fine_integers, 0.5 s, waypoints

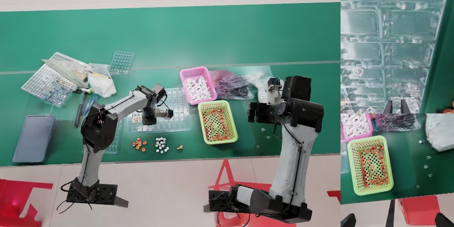R 275 -355 321, 46 0 -89, -1 -100 -1, 95. L 350 87 36, -3 2 -100, -99 -13 2, 12. Camera -85 -42 976, 46 3 -89, 6 -100 0
27452,-35465,32084,-30467,228,-7336,9460,34960,8656,3639,23642,-20654,-513,1180

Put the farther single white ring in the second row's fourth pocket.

27459,-35466,32089,-30463,231,-7341,9460,34718,8683,4995,23637,-20686,-352,912
